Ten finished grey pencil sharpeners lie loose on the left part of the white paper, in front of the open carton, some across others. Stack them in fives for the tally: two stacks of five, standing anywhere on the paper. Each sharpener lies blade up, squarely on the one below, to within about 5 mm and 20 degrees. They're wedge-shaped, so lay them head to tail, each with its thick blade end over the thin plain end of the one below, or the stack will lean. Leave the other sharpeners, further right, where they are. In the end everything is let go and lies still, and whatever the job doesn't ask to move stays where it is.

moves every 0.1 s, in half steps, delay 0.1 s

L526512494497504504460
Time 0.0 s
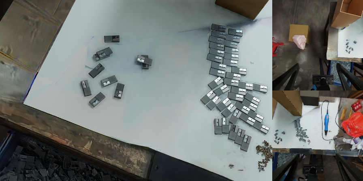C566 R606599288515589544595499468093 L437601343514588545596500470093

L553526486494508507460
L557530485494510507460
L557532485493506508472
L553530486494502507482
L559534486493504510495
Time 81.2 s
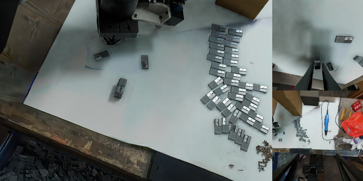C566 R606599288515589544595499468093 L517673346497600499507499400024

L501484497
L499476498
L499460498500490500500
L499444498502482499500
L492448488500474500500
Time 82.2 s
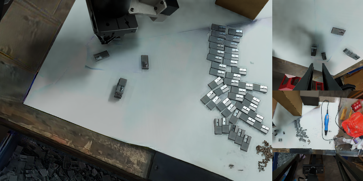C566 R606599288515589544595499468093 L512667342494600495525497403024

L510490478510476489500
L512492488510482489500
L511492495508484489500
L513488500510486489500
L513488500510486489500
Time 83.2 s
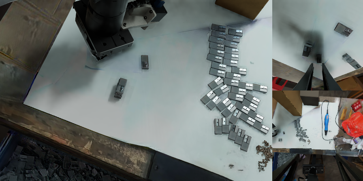C566 R606599288515589544595499468093 L510672337496600496543498410024

L511478499507498492500
L508478498507498492500
L508478498506498493500
L508480498506500495500
L507484501505500496500
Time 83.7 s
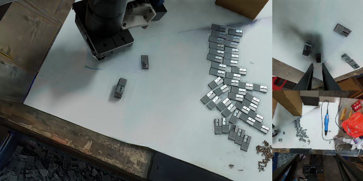C566 R606599288515589544595499468093 L511671337498600498545499411024

L503494501
hold
L496504502
L496502502
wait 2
L498512501
L497520499
L497524499
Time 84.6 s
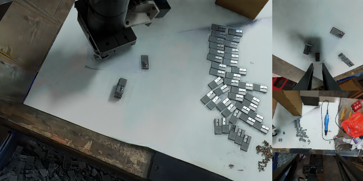C566 R606599288515589544595499468093 L512669337500600499545499411024

L499526498
L503524501
L503522501
L501522502
L500524500
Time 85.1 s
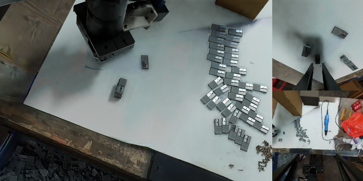C566 R606599288515589544595499468093 L512672337500600499545499411024

L498526501
L497526499
L497524499
L497522499
L497522499
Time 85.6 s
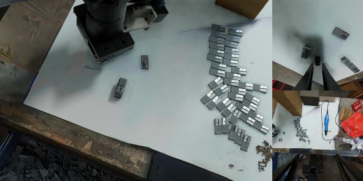C566 R606599288515589544595499468093 L512673337501600500545499411024

L497522499
L496520497
L496518497
L496516497
L497508499
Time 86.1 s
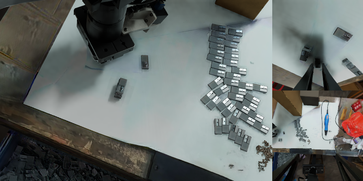C566 R606599288515589544595499468093 L512675337500600499545499411024

L499502498
hold
hold
L500500500500500500483
L500500500500500500483
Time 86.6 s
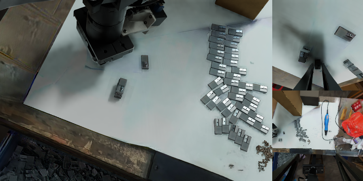C566 R606599288515589544595499468093 L511675337500600499545499411019

L500500500500500500492
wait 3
L500486500
L500472500
L500458500501514497490
L501446502502530495490
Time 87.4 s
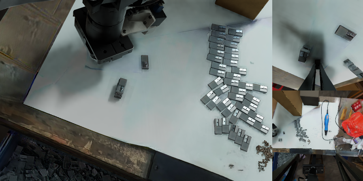C566 R606599288515589544595499468093 L511675336499600499545499411012

L511440519502542490490
L521434532505544487490
L527434538507540486490
L519454535504534489490
L510474526499530494490
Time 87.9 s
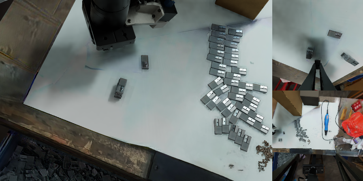C566 R606599288515589544595499468093 L514668340503600501526500404012

L507486519498526496490
L506494517496522497490
L507492515496520497490
L510488517497518495490
L511488519497518495490
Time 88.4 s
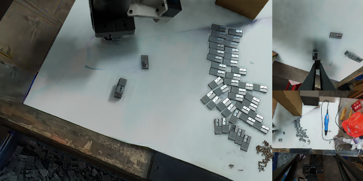C566 R606599288515589544595499468093 L515668344504600501514500401012

L509488514498514496490
L506490508498510496490
L503490501498508496490
L503490501498506496490
L503490501
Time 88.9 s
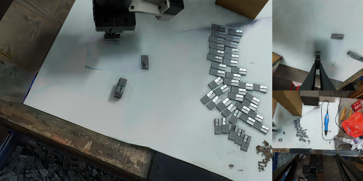C566 R606599288515589544595499468093 L516667346505600501509501400012

L503490501
L503490501
L501490502
L504490503
L503492501
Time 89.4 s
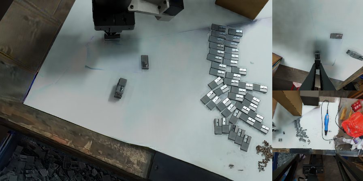C566 R606599288515589544595499468093 L516667346505600500507499400012

L503492501
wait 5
L500506500
L501510502
L501516502
L501522502
L500526500498502501490
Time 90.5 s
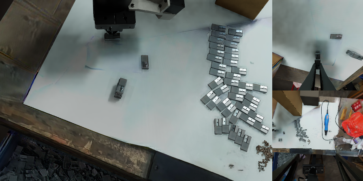C566 R606599288515589544595499468093 L517667347506600500507500400012

L499528498
L499528498
L497530499
L497530499
L496530497
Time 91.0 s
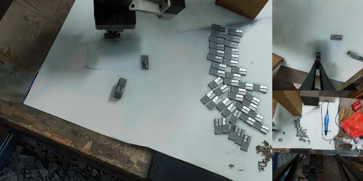C566 R606599288515589544595499468093 L517667347507600500506500400012

L496530497
L496530497
L495530498
L495526498
L496520497
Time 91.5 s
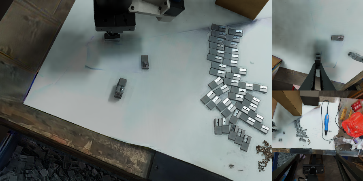C566 R606599288515589544595499468093 L517669347507600500506499400012

L497508499
hold
hold
hold
L500498500500500500517
L500498500500500500517
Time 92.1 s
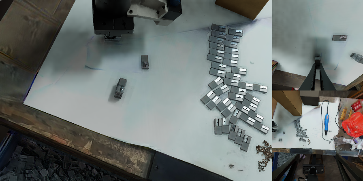C566 R606599288515589544595499468093 L517671346506600499506499400013

L500498500500500500514
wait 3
L500488500
L500478500
L500466500503518501500
L503452501503534501500
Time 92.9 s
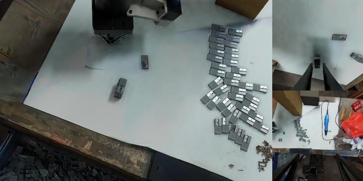C566 R606599288515589544595499468093 L516670346505600498504498400027

L506454499504548500500
L508460494505554502500
L512478483504560505500
L520484477503562505500
L529490473504562505500
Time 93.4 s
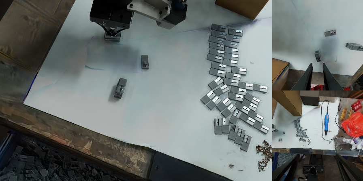C566 R606599288515589544595499468093 L518665347506600499478500402027

L532496470503564505500
L529502467503562507500
L529500469503562507500
L528498469503562507500
L530498470503562505500
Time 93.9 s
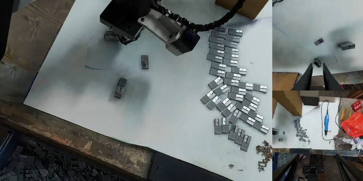C566 R606599288515589544595499468093 L525664341505600499444502417027

L528500469503562505500
L526504470503562507500
L522508472503562507500
L520514473503562507500
L512520479502562508500
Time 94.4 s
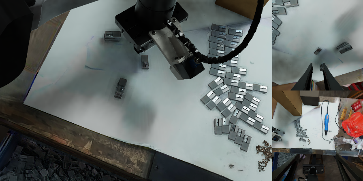C566 R606599288515589544595499468093 L532665337504600499417503444027

L508522483502562508500
L504520489503562505500
L500518491503562505500
L501520493503546505500
L499526494501530506500
